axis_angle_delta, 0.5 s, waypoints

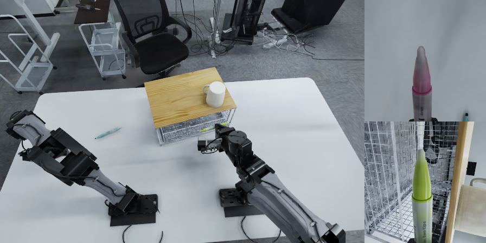R 250 -138 170, 91 21 -36, 35 9 93, 12. L 209 504 111, 1 0 -100, 93 37 1, 12. Camera -127 26 854, 52 -2 -85, -7 -100 -1

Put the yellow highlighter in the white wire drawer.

right position: 5.1 1.7 0.0; rotation: 0.37 -0.90 0.24 5.4; gripper: 0.0
left position: 0.0 -0.7 0.1; rotation: 0.08 -0.05 -1.00 6.8; gripper: 0.0
